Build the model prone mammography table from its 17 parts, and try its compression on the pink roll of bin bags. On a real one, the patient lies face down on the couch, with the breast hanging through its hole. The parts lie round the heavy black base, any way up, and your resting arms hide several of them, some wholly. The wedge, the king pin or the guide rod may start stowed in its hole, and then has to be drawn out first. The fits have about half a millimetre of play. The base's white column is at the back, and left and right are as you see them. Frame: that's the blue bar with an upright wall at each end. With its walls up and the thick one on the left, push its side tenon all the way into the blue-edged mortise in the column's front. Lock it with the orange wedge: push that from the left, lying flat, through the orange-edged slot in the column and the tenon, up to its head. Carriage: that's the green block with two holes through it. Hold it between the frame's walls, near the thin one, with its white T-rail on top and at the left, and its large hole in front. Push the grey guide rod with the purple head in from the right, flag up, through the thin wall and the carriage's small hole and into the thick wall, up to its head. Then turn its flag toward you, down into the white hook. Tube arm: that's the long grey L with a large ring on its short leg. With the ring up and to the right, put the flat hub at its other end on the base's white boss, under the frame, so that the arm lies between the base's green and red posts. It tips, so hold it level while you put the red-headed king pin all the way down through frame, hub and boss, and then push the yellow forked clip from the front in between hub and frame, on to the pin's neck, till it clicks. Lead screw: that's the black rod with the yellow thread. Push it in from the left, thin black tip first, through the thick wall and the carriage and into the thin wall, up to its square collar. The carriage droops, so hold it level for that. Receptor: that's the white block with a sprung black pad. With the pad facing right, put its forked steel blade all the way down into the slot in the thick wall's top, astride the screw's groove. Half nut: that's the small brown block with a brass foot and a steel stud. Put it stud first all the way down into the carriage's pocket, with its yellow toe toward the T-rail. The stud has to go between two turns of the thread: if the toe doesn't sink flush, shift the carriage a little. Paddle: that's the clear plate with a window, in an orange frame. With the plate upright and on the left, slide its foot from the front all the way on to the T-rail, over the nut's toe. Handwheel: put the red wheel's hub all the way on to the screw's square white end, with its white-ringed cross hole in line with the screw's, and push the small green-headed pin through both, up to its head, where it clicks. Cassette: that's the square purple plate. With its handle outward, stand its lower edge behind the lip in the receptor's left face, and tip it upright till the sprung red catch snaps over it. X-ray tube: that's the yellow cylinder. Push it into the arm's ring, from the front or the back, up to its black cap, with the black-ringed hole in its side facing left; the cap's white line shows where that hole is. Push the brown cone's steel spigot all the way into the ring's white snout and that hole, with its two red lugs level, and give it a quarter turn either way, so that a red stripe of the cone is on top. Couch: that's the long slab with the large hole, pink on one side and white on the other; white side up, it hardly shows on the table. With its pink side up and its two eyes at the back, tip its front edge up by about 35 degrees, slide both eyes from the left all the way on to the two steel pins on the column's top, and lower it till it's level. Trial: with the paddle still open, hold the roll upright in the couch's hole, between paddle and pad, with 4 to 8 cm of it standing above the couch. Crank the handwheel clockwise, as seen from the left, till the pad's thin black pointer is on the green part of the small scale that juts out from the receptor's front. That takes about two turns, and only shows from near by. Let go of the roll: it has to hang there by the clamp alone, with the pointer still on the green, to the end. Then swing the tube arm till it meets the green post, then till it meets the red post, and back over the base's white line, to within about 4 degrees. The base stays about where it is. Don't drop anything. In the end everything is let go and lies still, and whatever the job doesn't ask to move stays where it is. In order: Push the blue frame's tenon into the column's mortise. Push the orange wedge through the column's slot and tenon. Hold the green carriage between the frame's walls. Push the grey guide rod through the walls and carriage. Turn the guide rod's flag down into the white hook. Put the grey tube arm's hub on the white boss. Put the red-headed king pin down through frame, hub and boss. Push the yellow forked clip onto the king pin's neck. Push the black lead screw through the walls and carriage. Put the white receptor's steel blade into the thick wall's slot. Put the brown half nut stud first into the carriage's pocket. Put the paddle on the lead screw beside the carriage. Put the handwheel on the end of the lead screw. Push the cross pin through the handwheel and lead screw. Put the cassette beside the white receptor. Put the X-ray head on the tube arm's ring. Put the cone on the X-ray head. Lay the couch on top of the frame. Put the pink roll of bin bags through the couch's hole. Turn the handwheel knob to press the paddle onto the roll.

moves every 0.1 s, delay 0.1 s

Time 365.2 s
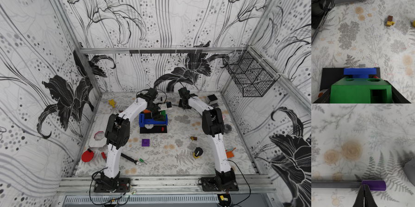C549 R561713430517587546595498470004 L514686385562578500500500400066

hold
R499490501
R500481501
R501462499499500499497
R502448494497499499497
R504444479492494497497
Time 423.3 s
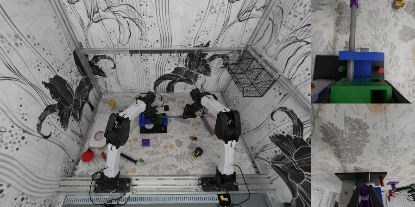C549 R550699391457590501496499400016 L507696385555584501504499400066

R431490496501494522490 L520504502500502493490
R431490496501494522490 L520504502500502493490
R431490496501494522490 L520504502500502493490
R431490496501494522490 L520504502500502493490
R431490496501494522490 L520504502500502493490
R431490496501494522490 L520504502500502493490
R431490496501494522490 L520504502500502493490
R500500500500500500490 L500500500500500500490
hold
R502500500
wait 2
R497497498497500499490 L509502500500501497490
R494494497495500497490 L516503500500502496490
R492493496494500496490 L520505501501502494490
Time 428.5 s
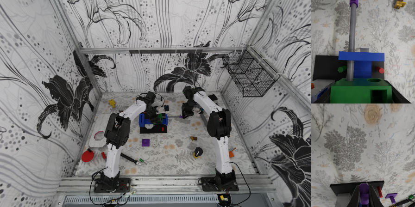C549 R550699391481598492500492400016 L508696385554584501504499400066

R474493496500503509490 L519504501501503495490
R474492497500503509490 L519503501501503495490
R475492497500503509490 L519503501501503495490
R474492497500503509490 L519503501501503495490
R474492496500503509490 L519504501501503495490
R474492497500503509490 L519504501501503495490
R474492497500503510490 L519503501501502495490
R475492496500503510490 L519504501501503495490
R474492497500503510490 L519504501501503495490
R474493496500503510490 L519504501501503495490
R475492496500503509490 L519504501500503495490
R500500500500500500490 L500500500500500500490
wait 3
R498500500500500501518
R498500500500500501518
R499500499500500501515
R505496499
R510495499
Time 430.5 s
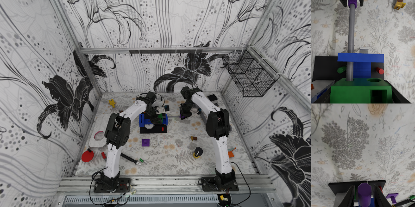C549 R547700392479598493502493400032 L508696385554584501504499400066

R509495499
R508495498
R507495498
R504495497
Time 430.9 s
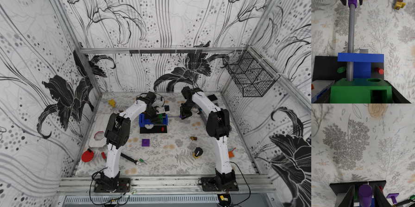C549 R548700392479598493500493400032 L508696385554584501504499400066

R501495497
R500495498
R500494499
R499494500
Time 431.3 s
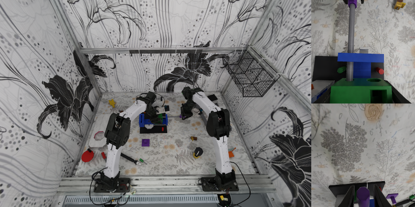C549 R549701391480598491500491400032 L508696385554584501504499400066

R499495500
R499498500
hold
hold
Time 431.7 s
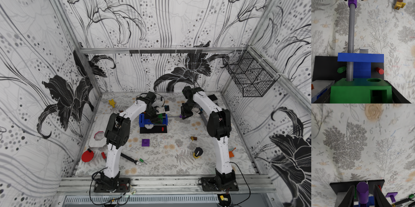C549 R549699391479598492500492400032 L508696385554584501504499400066

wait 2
R504489503
R509477505
R515470505499500507500
R521474502497499513500
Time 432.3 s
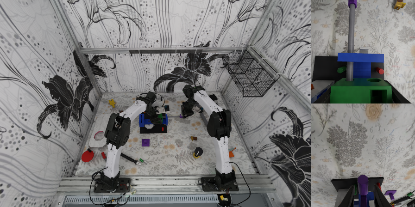C549 R550694393479598495501495400032 L508696385554584501504499400066

R523487496494498518500
R518490495496497522500
R510489497500496525500
R506488497502496526500
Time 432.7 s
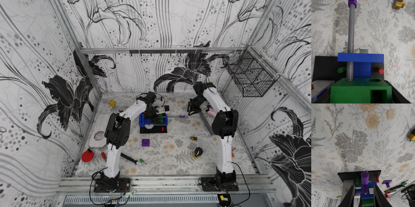C549 R558689393466594492500492400032 L508696385554584501504499400066

R502487501507497527500
R501488505510498527500
R493495506509498520500
R487499509508498514500
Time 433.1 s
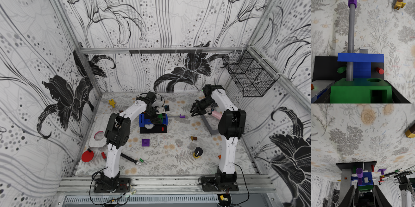C549 R563688391443582492503492400032 L508696385554584501504499400066

R484503509507498509500
R484503506505498506500
R484502505505499505500
R485501505505499504500
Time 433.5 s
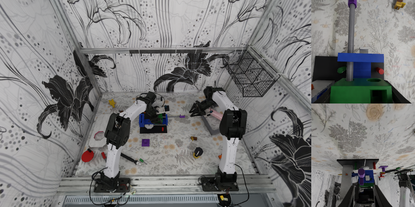C549 R561690391438578494504496400032 L508696385554584501504499400066

R486501505504500504500
R487501506503500503500
R489500505502500503500
R491499504502500503500
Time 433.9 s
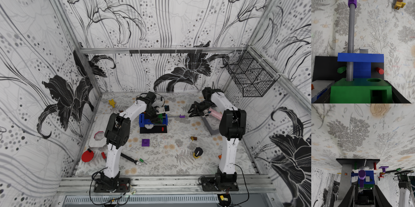C549 R559692392436577495505499400032 L508696385554584501504499400066

R493499503
R494498503
R494497503
R494497503
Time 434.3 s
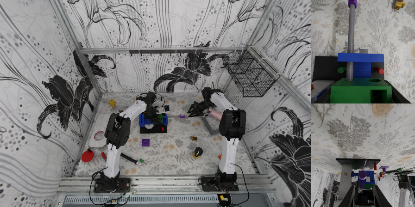C549 R558692392436577496506499400032 L508696385554584501504499400066

R494497503
R496498502
R497498501
hold
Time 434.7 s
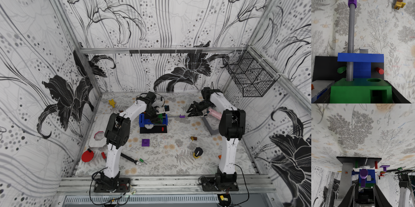C549 R557692392434575496506500400032 L508696385554584501504499400066

hold
hold
R494506500499500499500
R489511500
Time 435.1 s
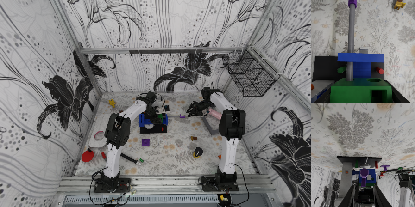C549 R557691393434575497505500400032 L508696385554584501504499400066

R487514499
R489516498
R493515500
R496513501
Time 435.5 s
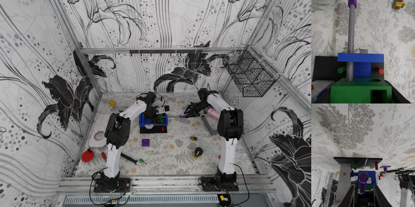C549 R552694392434575495506499400032 L508696385554584501504499400066

R496511501
R496511501
R496510501
R496511500
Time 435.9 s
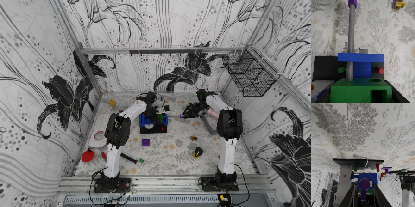C549 R551696392434575496506500400032 L508696385554584501504499400066

R497511499
R498510499
R500507500
R501506500499501499468
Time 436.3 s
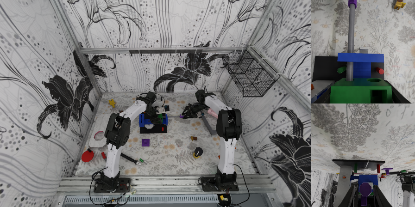C549 R549698392434575497505500400032 L508696385554584501504499400066

R502507499498501499468
R502506499499500499485
R502506499499500499485
R502506499499500499485
R502506500
R502506500
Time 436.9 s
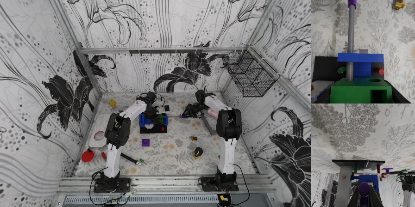C549 R549698392434575496505499400016 L508696385555584501504499400066

R501505500
R501505500
R501505500
R501505499
R501504499
R501504499
R501504499
R501504500
R501504500
R501503500
R501503500
R501503500
R501503500
R501503500
R501503500
R501503500
R501503500
R501503500
R501503500
R501502500
R501502500
R501502500
R496498499501502496490 L508502501500500498490
R491493497503503492490 L517504502501501495490
R482493497503503492490 L516504501501501495490
R472492497502502494490 L515504501500501496490
R464492497502501497490 L515504501500501496490
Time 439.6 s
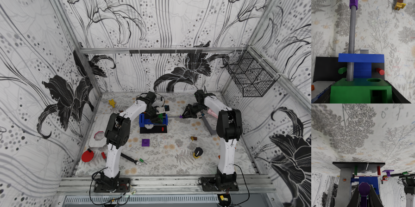C549 R549698392438579498503499400016 L508696385555584502504500400066

R457492498 L515503501500501496490
R455492498501500504490 L515503501500501496490
R450492498501499506490 L515503500500501496490
R446491498501499509490 L515503500500500496490
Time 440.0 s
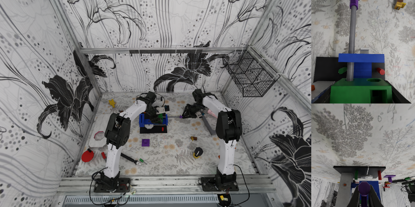C549 R549699391446584499501500400016 L508696385555584502503500400066

R443491498501498510490 L515504501500500496490
R441491498501498512490 L515504500500500496490
R438490498501498513490 L515504500500500496490
R436490498501497514490 L515504500500500496490
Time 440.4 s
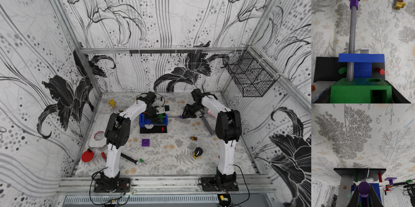C549 R549699391450587500500500400016 L508696385555584502503500400066

R435490498501497515490 L515503500500500496490
R433490498501497516490 L515503500500500496490
R433490498501496518490 L515504500500501496490
R432489498501496518490 L515504500500500496490
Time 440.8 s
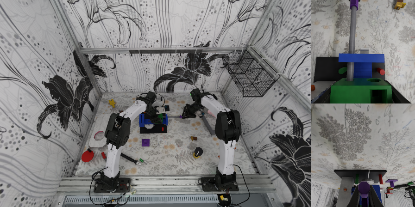C549 R549699391453588501499500400016 L508696385555584502503500400066

R432489498501496519490 L515504500500500496490
R432489498501496519490 L515504500500500496490
R432489498501496519490 L515504500500500496490
R432489498501496519490 L514504500500500496490
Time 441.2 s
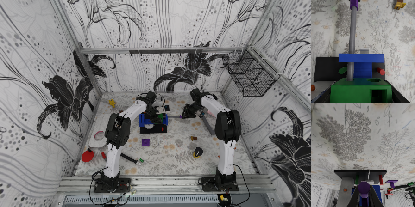C549 R549699391454589501498500400016 L508696385555584502503500400066

R432489498501496519490 L515504500500500496490
R432489498501496520490 L515504500500500496490
R432489498501496520490 L515504500500500496490
R432489498501496520490 L515504500500500496490
R432489498501496520490 L515504500500500496490
R432489498501496520490 L515504500500500496490
R432489498501496520490 L514504500500500496490
R432489498501496520490 L515504500500500496490
R432489498501496520490 L515504500500500496490
R500500500500500500490 L500500500500500500490
hold
R502500500
hold
R496496499496499499490 L509502500500500497490
R493493499494499497490 L515503500500500495490
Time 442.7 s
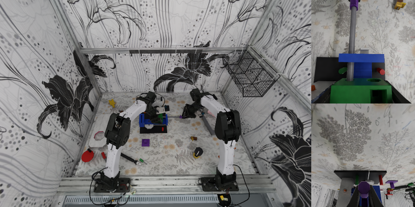C549 R549699391455589500499500400016 L508696385555584502503500400066

R491491499494499497490 L517504500500500494490
R489492496497501497490 L513504500500500495490
R487492496500502498490 L508503500499500496490
R485492497499502498490 L505503500499500497490
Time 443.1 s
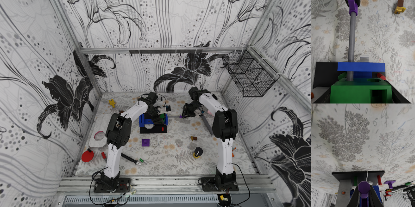C549 R549698391458591495501495400016 L512696385557582503503501400066

R482491498498501498490 L505503500499500497490
R480492499499500501490 L505502500499500497490
R478494499500500504490 L504502500
R476494498501501506490 L503502500
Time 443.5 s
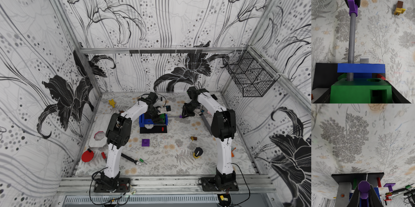C549 R549698391464593494501495400016 L512696385558582502503501400066

R473494497500502506490 L503502500
R474494497500502506490 L503502500
R474494498500502506490 L503502500
R474494498500502507490 L503502500
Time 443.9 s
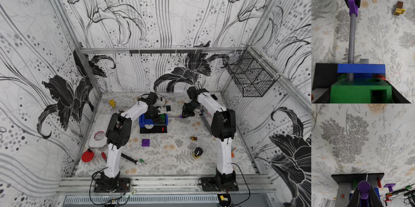C549 R549698391464593495501495400016 L512696385558581502503501400066

R474494498500502507490 L503502500
R474494498500502507490 L503502500
R474494498500502507490 L503502500
R474494497500502507490 L503502500
R474494498500502507490 L503502500
R474494498500502507490 L503502500
R474494498500502507490 L503502500
R474494498500502507490 L503502500
R474494498500502507490 L503502500
R474494498500502507490 L503502500
R500500500500500500490 L500500500500500500490
hold
R498499499
R497499500
R492497500 L502501500
R488496500499500501490 L503501500500500498490
R484494500 L505501500
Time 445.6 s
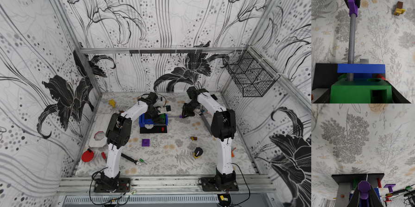C549 R549698391465593495502495400016 L512696385558581502503501400066

R484494499499499502490 L505501500
R483495497499501502490 L503501500
R480495496501502502490
R478494497500501501490
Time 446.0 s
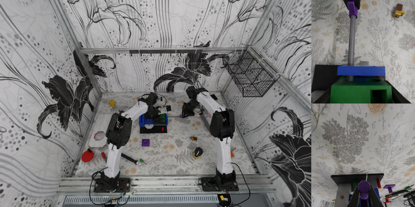C549 R549697392467594494502494400016 L513697385559580502503500400066

R476493498499500501490
R474493497499500503490
R474495497499501506490
R475495498500501508490
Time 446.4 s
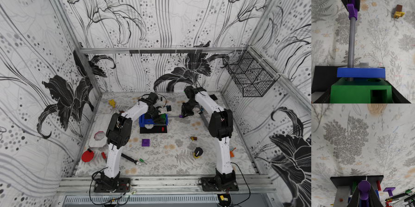C549 R549697392472596493503494400016 L514697385560580502503500400066

R475495498500501508490
R475495498500501508490
R475495498500501508490
R475495498500501508490
R475495498500501508490
R475495498500501508490
R475495498500501508490
R475495498500501508490
R475495498500501508490
R475495498500501508490
R475495498500501508490
R475495498500501508490
R500500500500500500490 L500500500
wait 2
R498500501
R497500501501500501518
R498500501501500501518
R498499500500500501515
R497492499 L498500501
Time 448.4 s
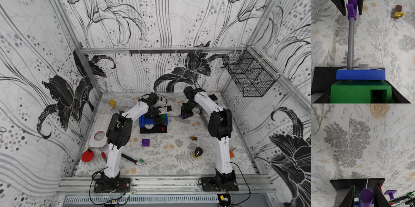C549 R549699392474596494503494400031 L514697385560580502503501400066

R496487499501500503500 L498500501
R496487499501500503500 L498500501
R497487499501500503500 L498500501
R497488499 L498500501
R498489499 L498500501
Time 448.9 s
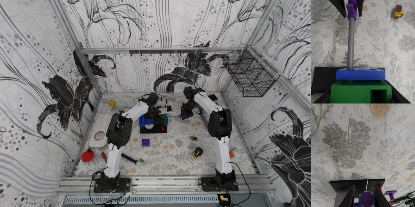C549 R548700392474596493503493400032 L514697385560580502503501400066

R499491499
R500493500
R500494500
R500495500
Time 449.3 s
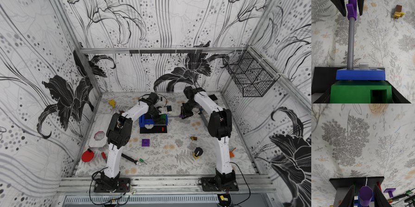C549 R548699392472596493503493400032 L514697385560580502503501400066

R501497501
hold
hold
hold
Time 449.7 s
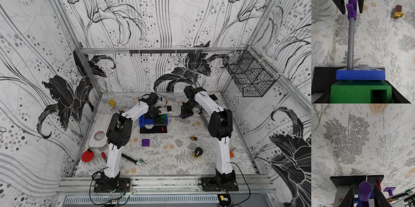C549 R548697392472596493503494400032 L514697385560580502503500400066

hold
R506488502
R513476503
R521481503499497507500
R528498499497493513500
R525511495495493512500
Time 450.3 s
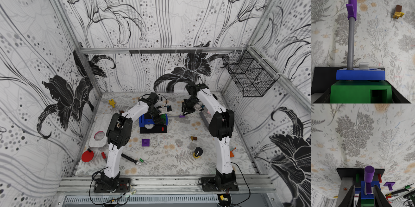C549 R550690394468595497504498400032 L514697385560580502503500400066

R518516494497492513500
R509515495499491513500
R504516495500491514500
R505512500502493513500
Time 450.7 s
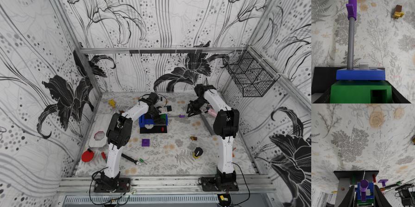C549 R558693392458590490509494401032 L514697385560580502503500400066

R502511501503494511488
R497510501503495509488
R491509500503495508493
R490508500503496508500
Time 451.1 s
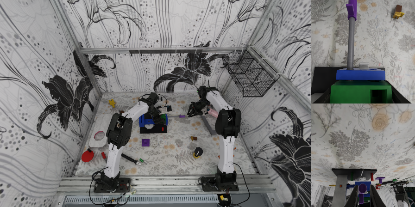C549 R559696392450586490514496401021 L514697385560580502503501400066

R490507500503497508500
R492506500503497506480
R494503501503498504480
R496501501503498503494
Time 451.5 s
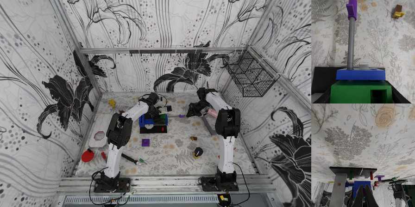C549 R557698392446583490516498401003 L514697385560580502503501400066

R497501500502498502500
R497502499
R497503499
R498503499
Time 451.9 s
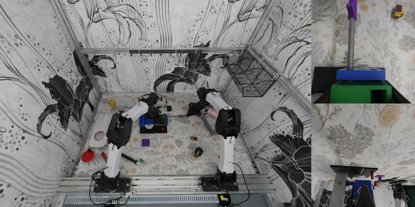C549 R557697392445583491517500401000 L514697385560580502503501400066

R498502499
hold
hold
hold
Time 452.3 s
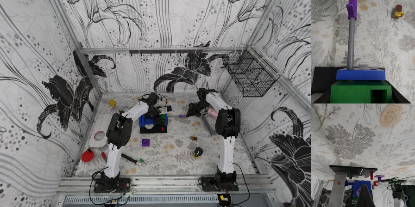C549 R556698392444583491517500402000 L514697385560580502503501400066

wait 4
R497499500
R494499499
R491499499
R490499499
R490499500
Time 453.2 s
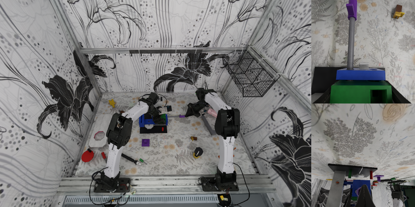C549 R554698392445583490519501402000 L514697385560580502503501400066

R488499500
R485499500
R482499500
R480499500
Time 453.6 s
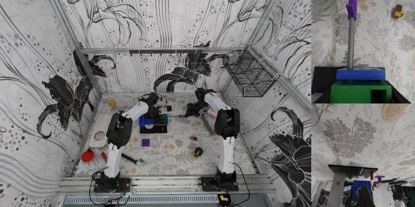C549 R554698392446584491518501402000 L514697385560580502503501400066

R476499499499500503500
R473498499499500504500
R470498499500499505500
R468498499500498505500
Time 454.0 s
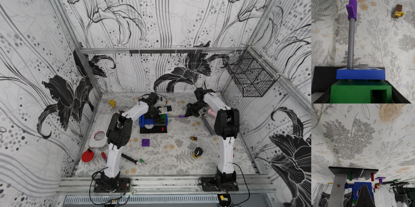C549 R554698392449585491516499401000 L514697385559580502503500400066

R465498498500498506500
R463497497499497507500
R460497497499497508500
R457496497500497508500
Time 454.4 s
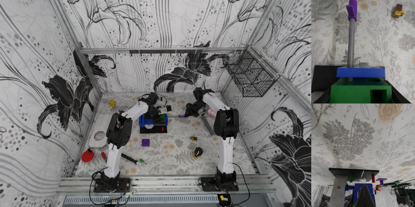C549 R553698392451587491514498401000 L513697385559581502503500400066

R457496497500497509500
R465497499499499508500
R472497500498500507500 L502500500
R472498500498500507500 L502500500
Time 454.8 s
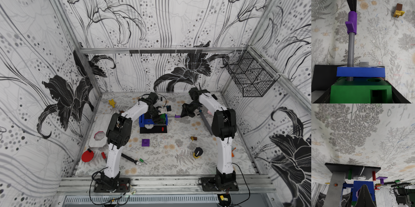C549 R546698391449586491517500401000 L513697385559581502503500400066

R469497499499499507500 L502500500
R466497499499498507500 L502500500
R464498499499498507500
R464498500500498507500
